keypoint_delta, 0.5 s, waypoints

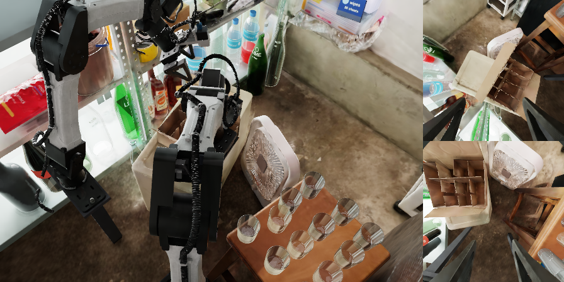R 12 738 478, 11 97 20, 83 2 -56, 60. L -61 710 740, 55 83 -9, -6 -6 -100, 93. Camera 960, 0 83 56, 100 0 0

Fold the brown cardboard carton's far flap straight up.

done
